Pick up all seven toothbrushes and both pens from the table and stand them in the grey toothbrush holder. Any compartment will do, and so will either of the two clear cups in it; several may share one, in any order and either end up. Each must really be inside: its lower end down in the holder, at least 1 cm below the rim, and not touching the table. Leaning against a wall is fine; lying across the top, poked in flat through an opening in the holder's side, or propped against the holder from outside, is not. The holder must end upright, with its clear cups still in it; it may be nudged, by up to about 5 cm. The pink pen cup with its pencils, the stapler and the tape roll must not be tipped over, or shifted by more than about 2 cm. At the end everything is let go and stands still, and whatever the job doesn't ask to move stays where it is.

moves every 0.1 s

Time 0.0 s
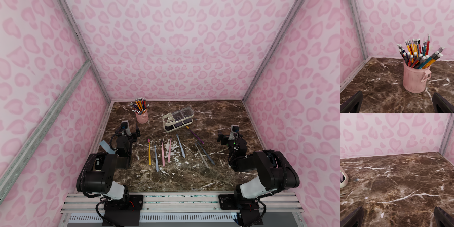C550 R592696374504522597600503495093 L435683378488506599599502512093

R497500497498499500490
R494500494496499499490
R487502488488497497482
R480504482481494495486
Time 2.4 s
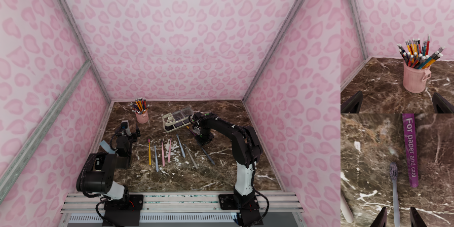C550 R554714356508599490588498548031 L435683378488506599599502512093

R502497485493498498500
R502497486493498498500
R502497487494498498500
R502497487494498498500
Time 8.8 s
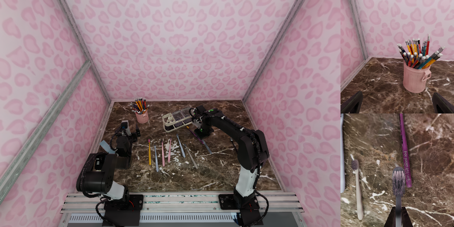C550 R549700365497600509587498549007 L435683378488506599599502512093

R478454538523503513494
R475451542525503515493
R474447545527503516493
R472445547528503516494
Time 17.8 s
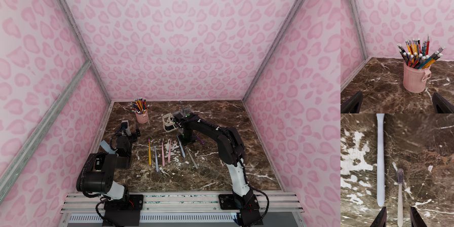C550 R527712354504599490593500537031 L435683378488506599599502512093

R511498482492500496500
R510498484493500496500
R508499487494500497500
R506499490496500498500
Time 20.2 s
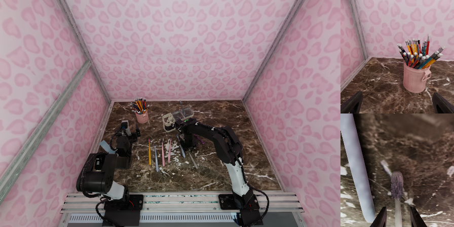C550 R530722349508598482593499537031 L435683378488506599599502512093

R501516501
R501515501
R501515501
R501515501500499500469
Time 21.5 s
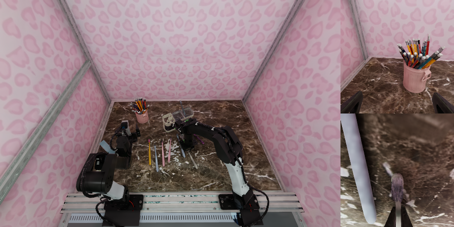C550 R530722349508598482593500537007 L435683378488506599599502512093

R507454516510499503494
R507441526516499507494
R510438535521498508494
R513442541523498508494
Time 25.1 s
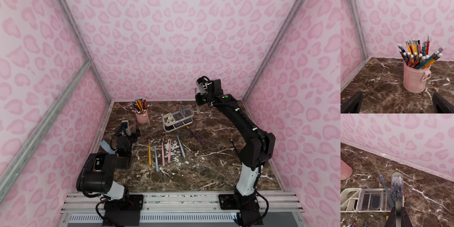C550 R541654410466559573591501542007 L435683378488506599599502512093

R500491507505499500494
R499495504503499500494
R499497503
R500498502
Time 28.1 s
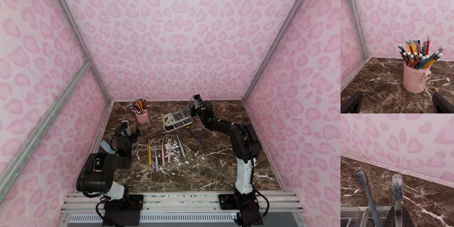C550 R536686421458533585590505542017 L435683378488506599599502512093

R497509496498501501515
R497510495
R497510495
R497510495
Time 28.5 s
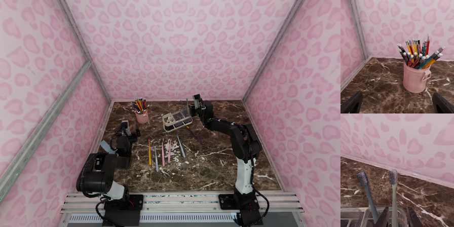C550 R536685421458532585590505542025 L435683378488506599599502512093

R500510490
R503509485
R514506471494501499500
R525496461493501498500
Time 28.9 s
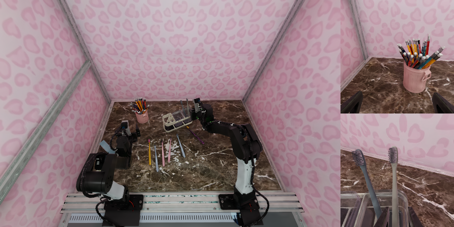C550 R538692415459538583591506542025 L435683378488506599599502512093

R541488453486503496500
R552493450478504493500
R560504450471504490505
R562521445464503487505
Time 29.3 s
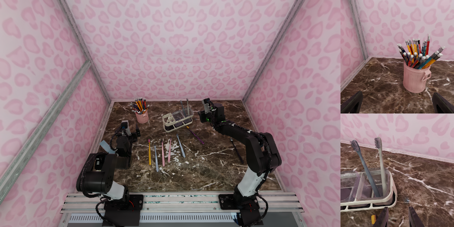C550 R554687404466553578593508535028 L435683378488506599599502512093

R560533440459502486500
R558533439457501486500
R557527438458501486500
R557523436459501487500
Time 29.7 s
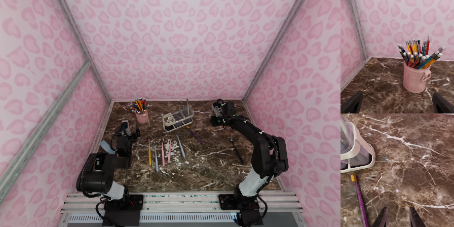C550 R573694391478581554596507527029 L435683378488506599599502512093

R558524434458501487500
R560529432456501486500
R561534431454501486505
R561534429454501486505
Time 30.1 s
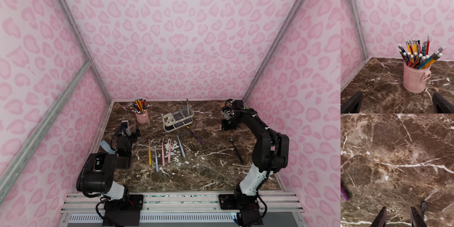C550 R592701379491597523598505520032 L435683378488506599599502512093

R557530432457500487500
R552526437461500488500
R538519448470498491500
R526513458478498494500
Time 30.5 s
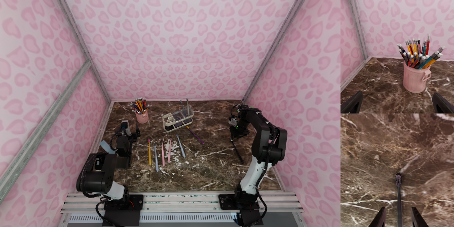C550 R608711366501600493599500515033 L435683378488506599599502512093

R513504469485497497500
R505500476489497499500
R501500479490497500500
R500500480491498500500
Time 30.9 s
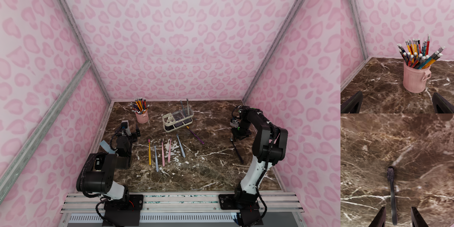C550 R610711364503599489599499517033 L435683378488506599599502512093

R500500480491498500500
R499500481491499500500
R499500481491499500500
R499500481491499501500
R499500481491499501500
R499500481491499501500
R499500481491499501500
R499500481491499501500
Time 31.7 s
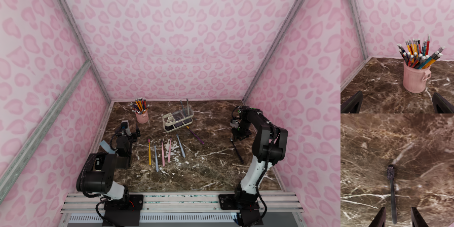C550 R610711363503599488599499517033 L435683378488506599599502512093

R499500483492499500500
R499499485493499500500
R499499486494499500500
R499499486494499500500
R499500486494499500500
R499499486494499500500
R499499486494500501500
R499500486494500501500
R499500486494500501500
R499499486494499501500
R498499486494499501500
R498500487494499501500
R498500487494499501500
R496503485493500501500
R494507483492500501500
R492517479491501501500
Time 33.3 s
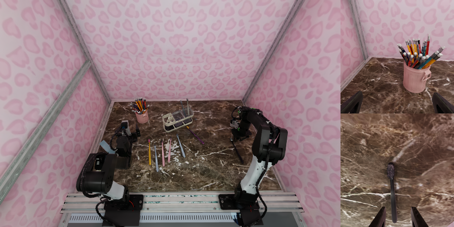C550 R610712362503599486598499517033 L435683378488506599599502512093

R489526475489501501500
R490529479491501501500
R492527486494501500500
R496522491496501500500
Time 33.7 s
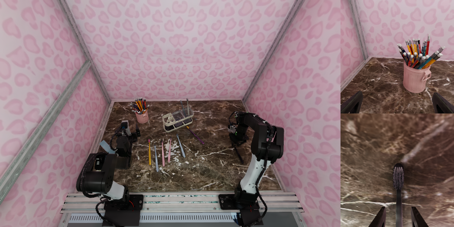C550 R608720358502598480599501517033 L435683378488506599599502512093

R497519493497501500500
R497516493497501500500
R497513492496501500500
R497513491496501500500
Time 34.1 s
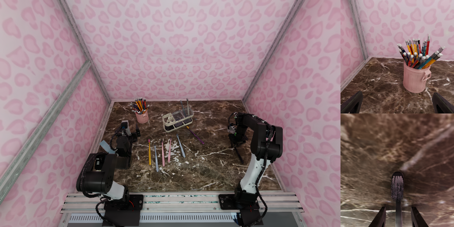C550 R609722358503598480599501517033 L435683378488506599599502512093

R497513491496500500500
R497513491496500500466
R497513490496500500466
R496513490496501501487
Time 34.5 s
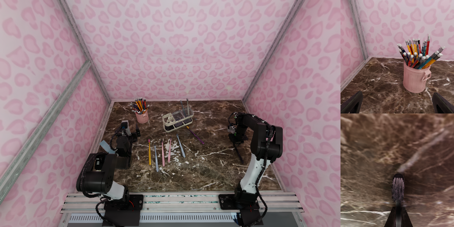C550 R609722359504598481599499517007 L435683378488506599599502512093

R496513489495500501494
R496513489495500501494
R496513489495501501494
R496507489495501501494
R497500489496501501494
R493484492498500502494
R489468495500500502494
R476452504506498504494
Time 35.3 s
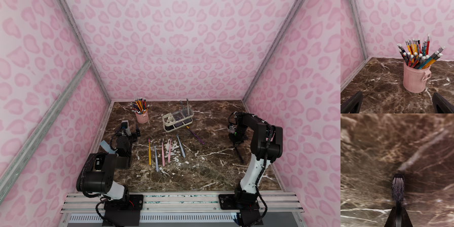C550 R608720360504598482598500517007 L435683378488506599599502512093

R464438513513497506494
R453435518518496508494
R449440518519497509494
R448449519518497510494
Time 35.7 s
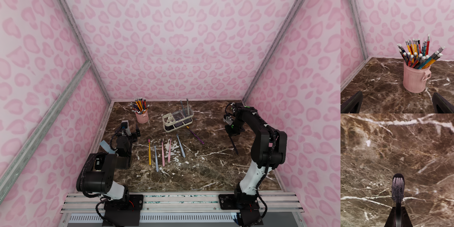C550 R596703368499600503597500524007 L435683378488506599599502512093

R447454522519498510494
R447454527521498510494
R446452530523498511494
R446449534525498511494
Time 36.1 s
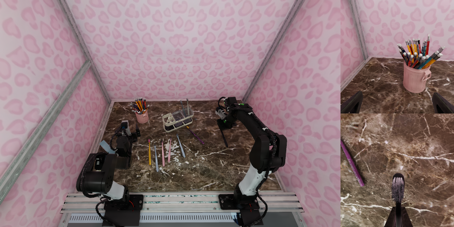C550 R579692377491597521596503529007 L435683378488506599599502512093

R445448536526498511494
R445447537527497511494
R446446537527497511494
R448444538527497511494
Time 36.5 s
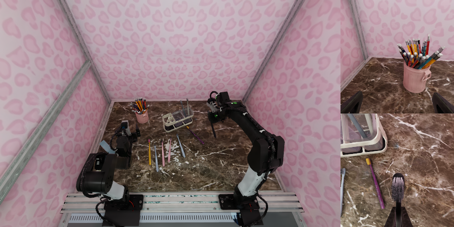C550 R563681387481589542593503536007 L435683378488506599599502512093

R448442539528498511494
R449442540528497511494
R449445540528497511494
R453446540526498510494
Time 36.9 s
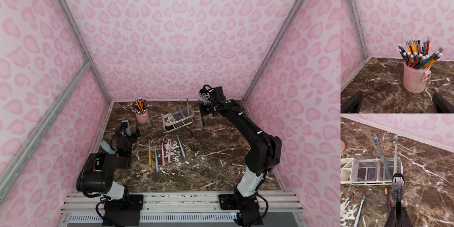C550 R546666398470573561591502542007 L435683378488506599599502512093

R456447540524499509494
R468453532519500507494
R478459524514501506494
R490473514509502504494
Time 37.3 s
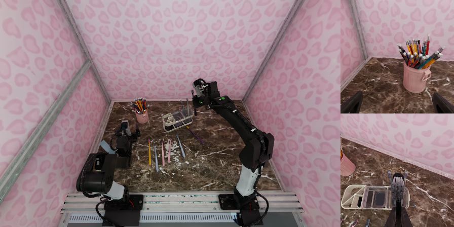C550 R536655407465560572590500544007 L435683378488506599599502512093

R495482508506502503494
R497490503503501502494
R497492502503501502494
R497492502502501502494
R497492502502501502494
R497492502502501502494
R497492502502501502494
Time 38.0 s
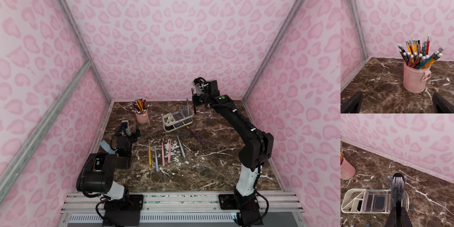C550 R536654408465559573590500544007 L435683378488506599599502512093

R497492502503501502494
R497493501
R497494501
R498495501
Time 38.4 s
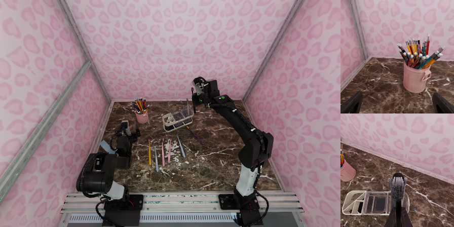C550 R536653409465557574590500543007 L435683378488506599599502512093

R499496501
R499496501
R499496501
R499496500
R499496500
R499497500
R499497500
R499497500
R499498499
R499498499
R499497499
R500498500
R500498500
R497498504504500502494
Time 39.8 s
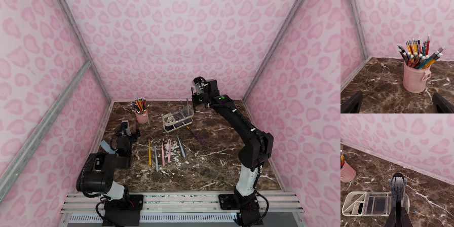C550 R535652409464556574590500543007 L435683378488506599599502512093

R495498509507500503494
R490499519513500506494
R485500528518500509494
R482503533518500509494
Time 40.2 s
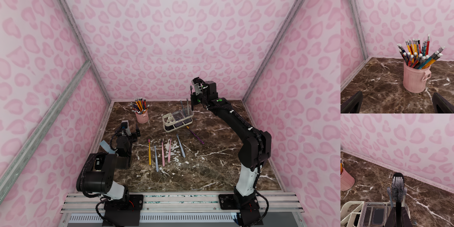C550 R533654414462547580590500543007 L435683378488506599599502512093

R481506535516500508494
R485518525511500505494
R491528514508500504494
R497540502505500502494
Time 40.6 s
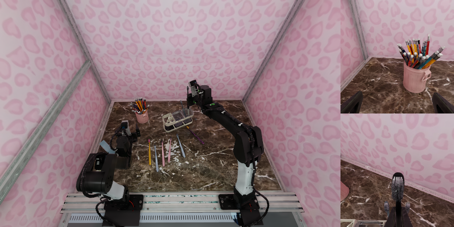C550 R529662421460538584590499543007 L435683378488506599599502512093

R500546497504500502494
R502547495504500502494
R503545494504500502494
R503534495505500502494
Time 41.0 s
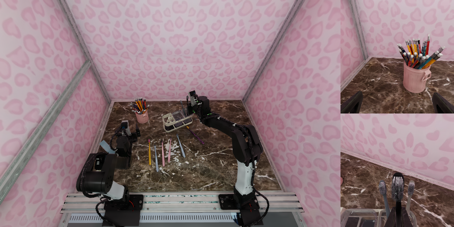C550 R530680418461539583590500543007 L435683378488506599599502512093

R503525495505500502494
R502513497505500502494
R502507498504500502494
R502503500503500502494
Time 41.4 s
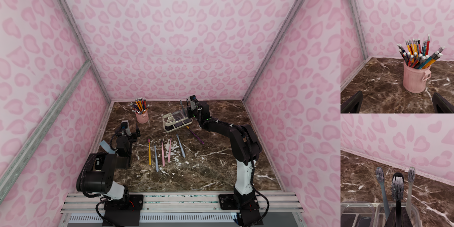C550 R531685417460536584590499543007 L435683378488506599599502512093

R502503499
R502505499501500501519
R502507498500500500519
R503507498499500500515
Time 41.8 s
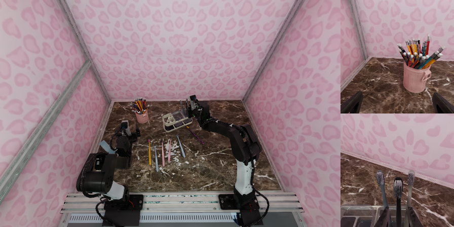C550 R531684417460534585590499543024 L435683378488506599599502512093

R503508498
R503509498
R503509498
R505508493
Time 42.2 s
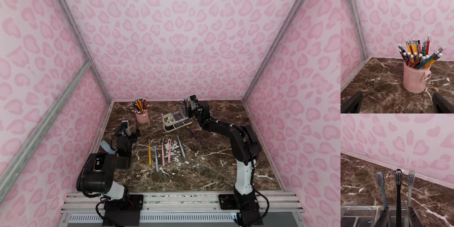C550 R531684417460534585590499543024 L435683378488506599599502512093

R508507488
R510507473496501498500
R512500462494502498500
R505493452488503496500
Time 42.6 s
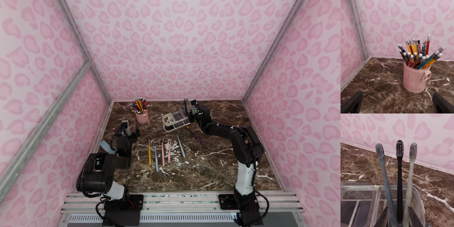C550 R533690410461541582591500542024 L435683378488506599599502512093

R496493448482504494500
R489507445475506491506
R488526442468507487506
R490535443465509485505
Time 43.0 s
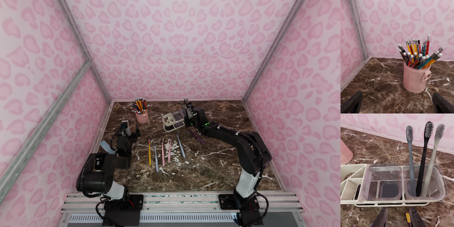C550 R525689395466560573591502541030 L435683378488506599599502512093

R493536443464510485500
R493540442462510484500
R494549441460511482500
R496556441460510481500
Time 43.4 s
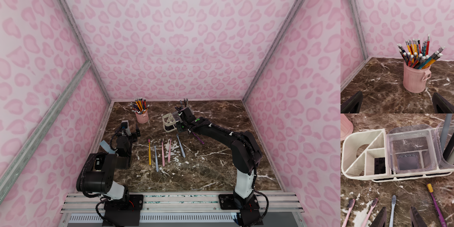C550 R516697382477582552594505534032 L435683378488506599599502512093

R499556441462510481500
R506545452470508484500
R510533462477507488500
R513518473485505492500
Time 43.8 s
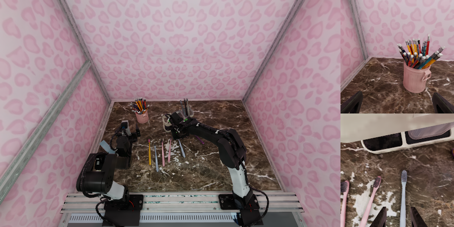C550 R513709371490595530596501528032 L435683378488506599599502512093

R511508483491503495500
R508504488494501496500
R506503490495500497500
R505503491495500497500
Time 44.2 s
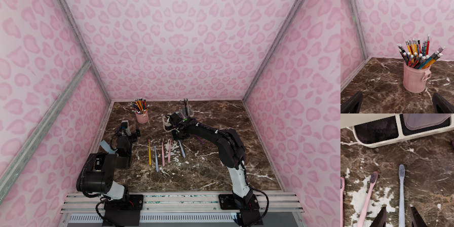C550 R514710369492596527597501526032 L435683378488506599599502512093

R505504491496500497500
R506504491496500497500
R506505490496500497500
R506505490496500497500
R506505491496500497500
R506505490496499497500
R506505491496499497500
R506505491496499497500
R506505491496499497500
R506505491496499497500
R506505491496499497500
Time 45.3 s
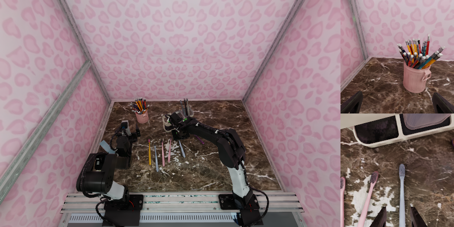C550 R514710369492596526597501525032 L435683378488506599599502512093

R506505491496499497500
R505504493497499497500
R503503495498500498500
R502503496
